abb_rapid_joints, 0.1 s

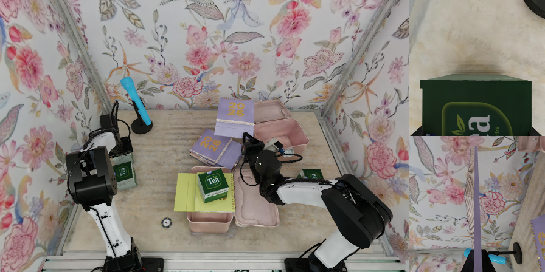R joints 36 95 40 55 24 90, 412 -87 222, 98 21 -1, -1 -1 -100, 5. L joints 17 116 81 -30 -2 -3, 456 441 62, 41 15 -90, 34 -94 0, 67. Camera -128 67 886, 63 0 -78, 0 -100 0
T_ROB_R: MoveAbsJ [36.2,95.3,39.9,54.8,24.2,90.1], vmax, fine, tool0;
T_ROB_R: g_MoveTo 4.9;
T_ROB_L: MoveAbsJ [16.6,115.7,81.4,-29.9,-1.7,-3.3], vmax, fine, tool0;
T_ROB_L: g_MoveTo 66.7;

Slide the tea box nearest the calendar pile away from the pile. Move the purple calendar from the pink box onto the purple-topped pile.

T_ROB_R: MoveAbsJ [36.2,95.3,39.9,54.8,24.1,90.1], vmax, fine, tool0;
T_ROB_R: g_MoveTo 0.0;
T_ROB_L: g_MoveTo 62.6;
